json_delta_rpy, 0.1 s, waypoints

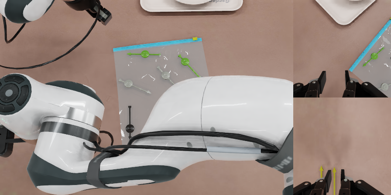R 184 246 39, 2 6 -100, 100 5 3, 22. L 500 157 125, 20 -17 -97, -65 -76 0, 40. Camera -1 0 865, 35 3 -94, 3 -100 -2

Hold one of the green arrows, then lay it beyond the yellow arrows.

{"right": {"position": {"x": 33.2, "y": -60.8, "z": 28.1}, "rotation": {"roll": -1.7, "pitch": -0.4, "yaw": 21.9}}, "left": {"position": {"x": 0.3, "y": 0.0, "z": 0.2}, "rotation": {"roll": 0.3, "pitch": 0.3, "yaw": -0.1}, "grip": 0.44}}
